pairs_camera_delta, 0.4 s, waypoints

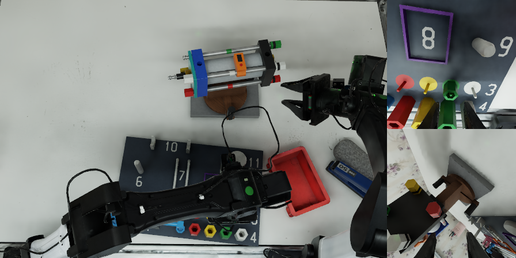R 217 -81 936, -70 -21 69, 11 91 39, 35. L 80 191 928, 0 35 94, 100 -4 1, 28. Camera 990, 1 -34 -94

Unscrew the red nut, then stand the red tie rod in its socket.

R: position x=+7 y=-20 z=-8 rotation rx=+5.3 ry=+5.7 rz=+3.6 grip=+1 | L: position x=-8 y=-20 z=-29 rotation rx=-1.2 ry=+18.0 rz=+9.6 grip=-1
